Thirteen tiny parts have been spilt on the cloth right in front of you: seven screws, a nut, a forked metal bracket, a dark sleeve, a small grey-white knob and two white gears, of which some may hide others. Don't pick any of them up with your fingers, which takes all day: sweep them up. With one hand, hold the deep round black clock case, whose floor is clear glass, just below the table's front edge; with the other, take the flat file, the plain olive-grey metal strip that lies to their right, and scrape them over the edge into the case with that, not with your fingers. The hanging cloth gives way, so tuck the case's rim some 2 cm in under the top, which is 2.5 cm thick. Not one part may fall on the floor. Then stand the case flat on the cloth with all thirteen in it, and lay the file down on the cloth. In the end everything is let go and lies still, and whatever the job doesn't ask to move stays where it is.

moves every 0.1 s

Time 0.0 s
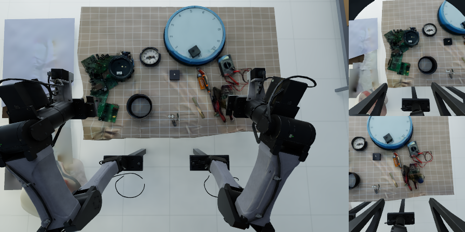C584 R558634280503588547600496501092 L422631279498590543600500506092

R496514498500497500491 L503513502499500500491
R491529496500494500491 L507525503499500500491
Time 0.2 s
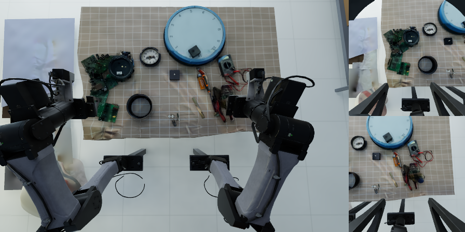C584 R558637279503590544600496501086 L422634279498591541600499506086

R487539495501492500495 L510534505499500500495
R489520498505492500500 L508518505
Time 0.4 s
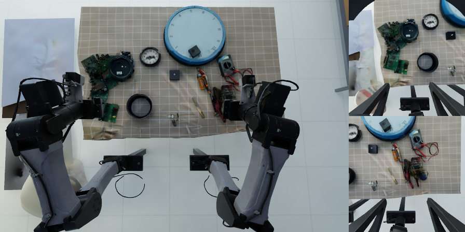C584 R557645277501592540600497503084 L424640279500593536600499505084

R487514502509490500490 L506513508506498502491
R485518504510489500490 L506515510506498502491
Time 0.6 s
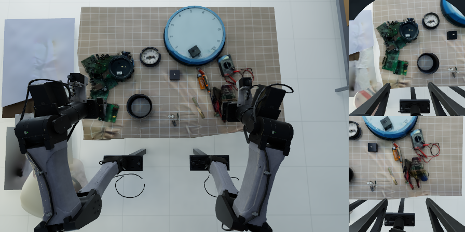C584 R556649276501591541600496506077 L425645279499593537600499505077

R481530500508487501495 L509525509504499502495
R484519502507489501500 L505516509504498501500
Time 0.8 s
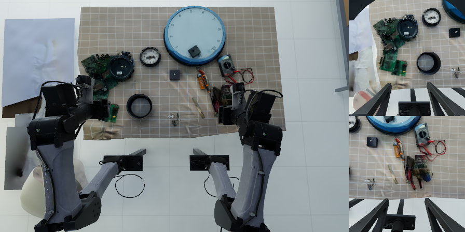C584 R554656274499591540599496510074 L427651280499594535600500504075

R484517505508489502491 L505516510505498501491
R483519506509488502491 L506518510505498501491
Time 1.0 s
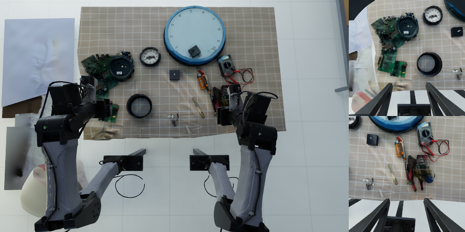C584 R553660275498591542599496514068 L428654281498594535600500504069

R479530502508487502495 L509526509504498501495
R483518503507489502500 L506516508504498501500
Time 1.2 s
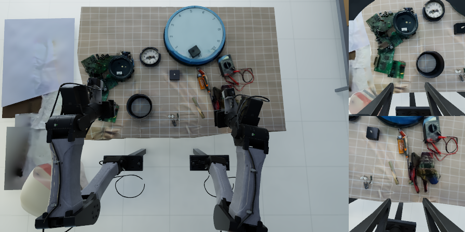C584 R552666273496591541598497517066 L429659281498594534600500504066

R483517505508489502490 L506515510505498501491
R483519506509488502490 L506517512506498501491
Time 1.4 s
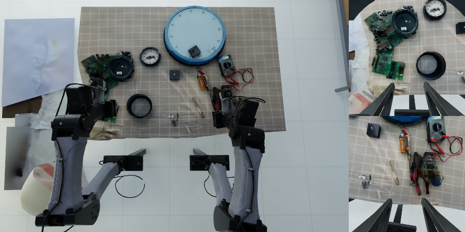C584 R550671273494591542598497521059 L430664282498594534600501504060

R479531501507487502495 L509527510504499501495
R483520502507489502500 L506518509504498501500
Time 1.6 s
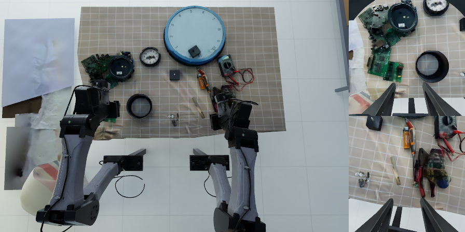C584 R548678271492591540597497526056 L432669282498594533600501504057

R483518505508489503491 L506517511504498501491
R483519507509488503491 L507520513504498501491
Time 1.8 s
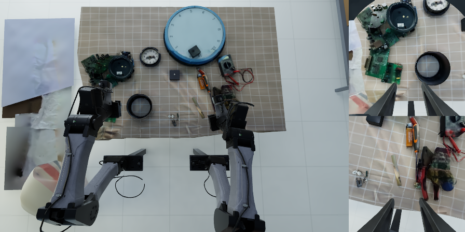C584 R547682271490591541596497529050 L433672283497594534600501504051

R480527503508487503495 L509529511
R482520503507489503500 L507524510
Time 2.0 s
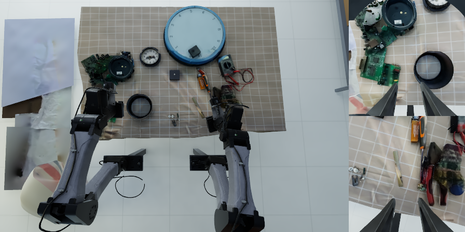C584 R545687270488591540595498532048 L434676283497594534600502504049

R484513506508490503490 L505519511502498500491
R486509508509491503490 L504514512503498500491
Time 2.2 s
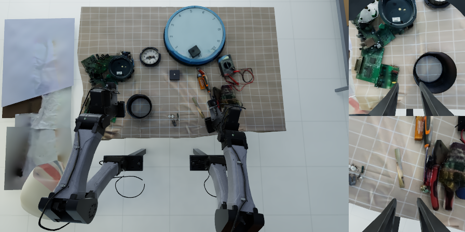C584 R544691269487591540594498535043 L435680284497594533600502504045

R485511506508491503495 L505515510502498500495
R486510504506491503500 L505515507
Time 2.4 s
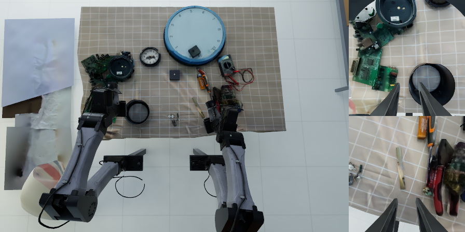C584 R543694269486590541593497538038 L436683285497594533600501505040

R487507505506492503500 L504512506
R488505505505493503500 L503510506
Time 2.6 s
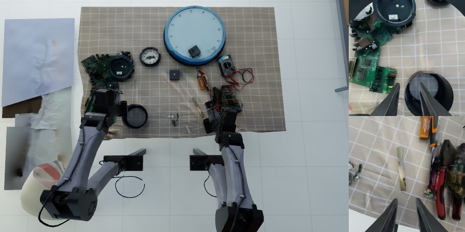C584 R542696269485589543592497539038 L436685285497594533600501505040

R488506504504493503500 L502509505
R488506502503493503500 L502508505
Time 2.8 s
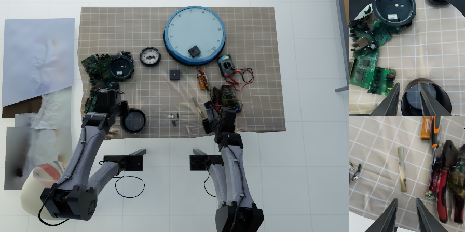C584 R542696270484589543591496540038 L436686286497594534600501505040

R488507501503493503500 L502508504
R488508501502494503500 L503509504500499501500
